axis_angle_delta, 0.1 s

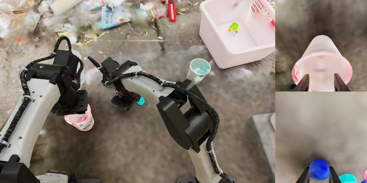R 305 37 15, 0 -1 -100, 78 -63 1, 28. L 241 202 130, 2 0 -100, 7 -100 0, 37. Camera -6 6 817, 41 -1 -91, -1 -100 0

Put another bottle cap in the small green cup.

right position: 0.0 0.0 0.0; gripper: 2.0
left position: -0.1 0.0 -0.7; rotation: 0.46 0.88 0.12 0.9; gripper: 3.7
